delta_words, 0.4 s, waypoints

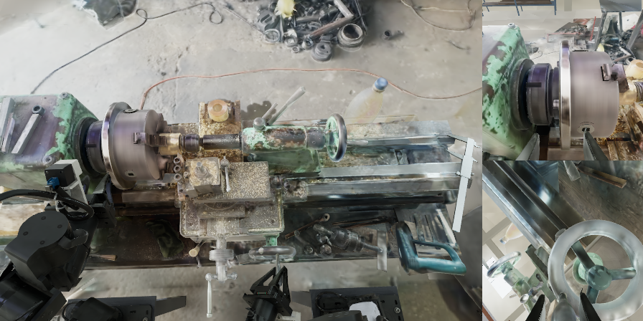R 84 758 29, 42 42 81, -68 73 -3, 26. L -287 540 188, -4 38 92, 100 1 4, 35. Camera 1766, -1 92 39, 100 1 0

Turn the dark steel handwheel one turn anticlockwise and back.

R right 18 down 11 near 9 tipnear 4 cw 3 tipleft 20 close 17 L right 0 open 1
